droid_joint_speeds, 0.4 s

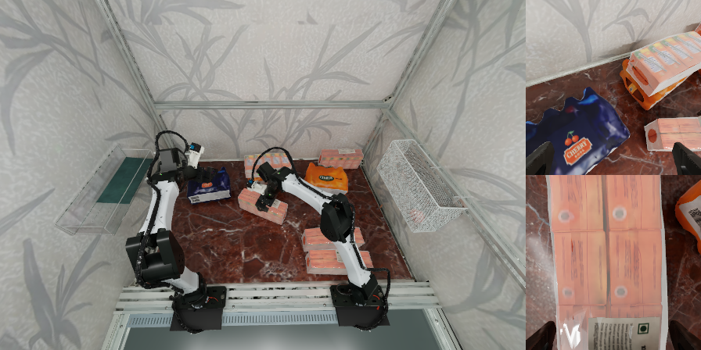R joints 41 132 120 -61 -7 -21, 380 51 99, 13 29 -95, 89 -45 -1, 92. L joints 11 90 82 -33 34 19, 443 298 274, 72 -42 -55, -44 -89 11, 93. Camera -116 57 901, 64 0 -77, -1 -100 -1

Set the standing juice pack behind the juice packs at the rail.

[0.00, -0.02, -0.14, 0.14, -0.01, -0.01, 0.02, 0.00, 0.00, 0.00, 0.00, 0.00, 0.00, 0.00]
